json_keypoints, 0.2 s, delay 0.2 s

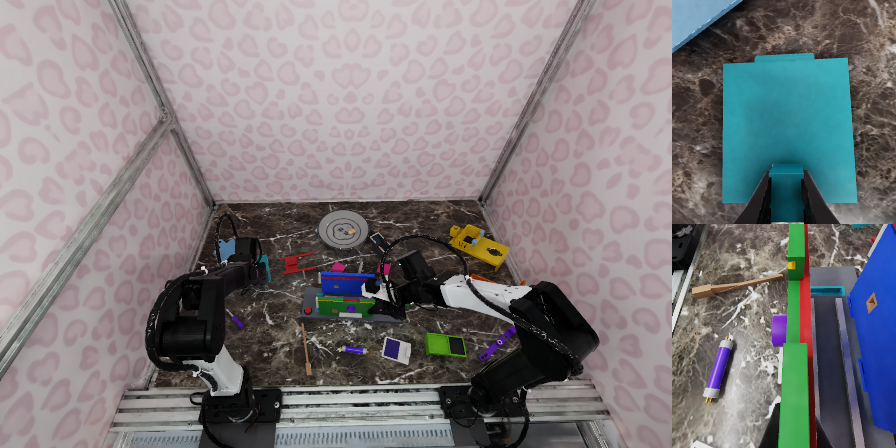R 226 -42 77, -2 75 -66, 100 -3 -5, 10. L 366 333 31, 47 13 -87, 26 -97 -1, 22. Camera -140 64 874, 66 -1 -75, -2 -100 0
{"right": {"points": [228.3, -132.0, 156.7, 211.4, -41.5, 78.2, 241.5, -42.3, 76.6]}, "left": {"points": [309.9, 316.6, 136.0, 371.3, 312.5, 30.9, 360.4, 352.8, 31.2]}}

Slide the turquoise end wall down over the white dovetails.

{"right": {"points": [226.5, -132.3, 153.6, 213.6, -43.5, 73.3, 233.5, -44.0, 72.0]}, "left": {"points": [307.8, 314.8, 177.4, 368.0, 320.8, 73.2, 362.9, 340.1, 73.3]}}
